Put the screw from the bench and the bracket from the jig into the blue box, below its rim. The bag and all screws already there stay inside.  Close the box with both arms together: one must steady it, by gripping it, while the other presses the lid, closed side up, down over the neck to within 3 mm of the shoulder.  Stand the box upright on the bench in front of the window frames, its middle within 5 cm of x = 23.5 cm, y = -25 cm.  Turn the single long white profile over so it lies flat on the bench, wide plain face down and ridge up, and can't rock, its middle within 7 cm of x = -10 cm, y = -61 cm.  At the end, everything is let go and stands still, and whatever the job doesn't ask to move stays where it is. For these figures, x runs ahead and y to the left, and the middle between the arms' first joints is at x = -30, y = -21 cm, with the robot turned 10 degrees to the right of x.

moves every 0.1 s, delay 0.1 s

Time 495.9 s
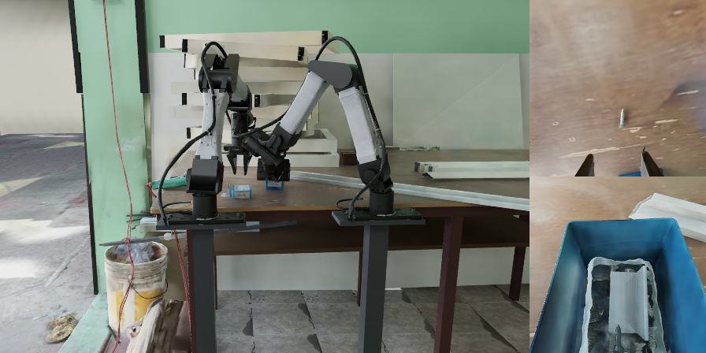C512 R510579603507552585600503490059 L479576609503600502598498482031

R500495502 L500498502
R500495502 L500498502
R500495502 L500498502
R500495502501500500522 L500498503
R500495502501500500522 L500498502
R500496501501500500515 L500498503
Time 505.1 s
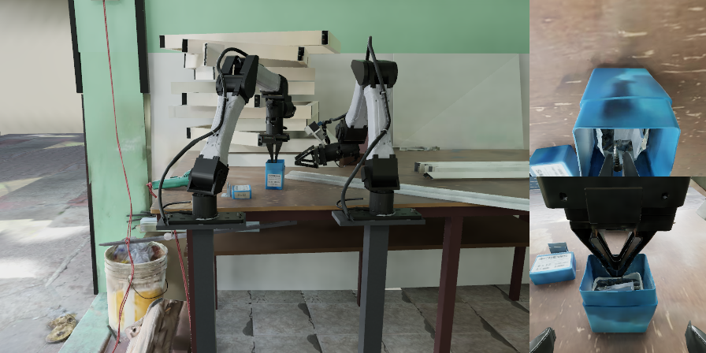C512 R526564606403524507509504600090 L508567607502600501600498492005

R500501498 L500500500502501500514
R500501498 L500498500502500500510
R500501498 L500495499501500500506
L500494500
L500493501
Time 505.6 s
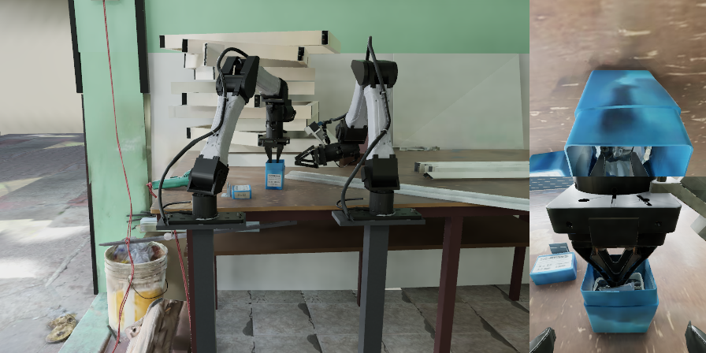C512 R527564606403524507509504600090 L508569606502600501600498492015

L500493501
L500493501
R492509500 L500487501
R483517501501500501500 L500480501
R481523499 L501466502503501499500
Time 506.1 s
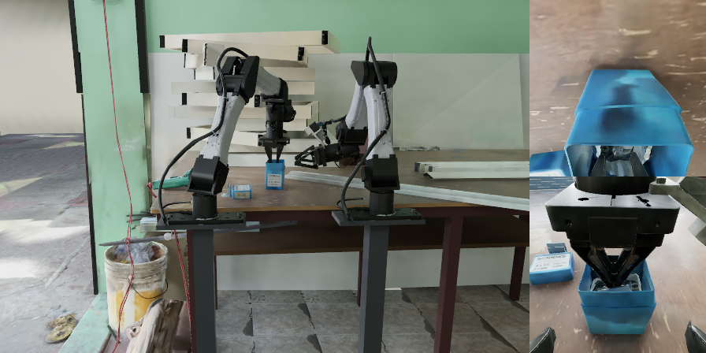C512 R526565607403522509509500600090 L508569606501600500600499492015

R481526496493501499500 L503452506505501498500
R487519499493502498500 L503457508506502498500
R491514500494502498500 L500465506508506496500
R492510501497502498500 L495472499508510495500
R494508501498502498500 L489478492510517492540
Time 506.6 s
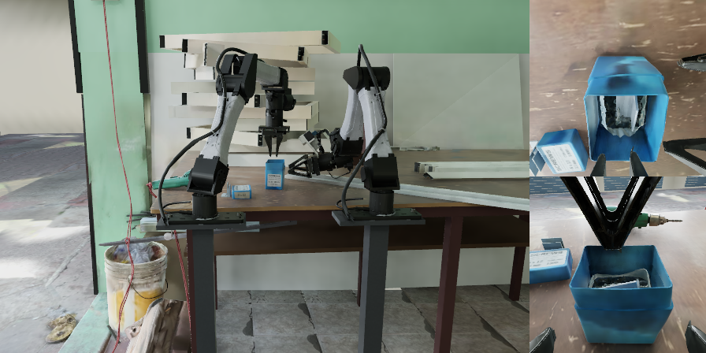C512 R521571606402520507508503600090 L508559605502600500600498491015

R495507500498502497500 L484485487511522490540
R496505501499502497500 L480492483510524491540
R496504502 L478497483509525491537
R496503501 L480499483509526491525
R496503501 L481499483510527491507
